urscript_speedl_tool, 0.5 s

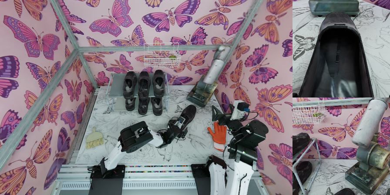R 386 517 364, -11 4 99, 99 3 11, 92. L 238 803 411, 63 33 70, 75 -2 -66, 92. Camera 868, -1 77 64, 100 1 0

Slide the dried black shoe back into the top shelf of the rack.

speedl(in_tool([0.000, 0.000, 0.000, 0.00, 0.00, 0.00]), a=5) # right
rq_move(0) # right
speedl(in_tool([0.000, 0.000, 0.001, 0.00, 0.01, 0.00]), a=5) # left
rq_move(0) # left
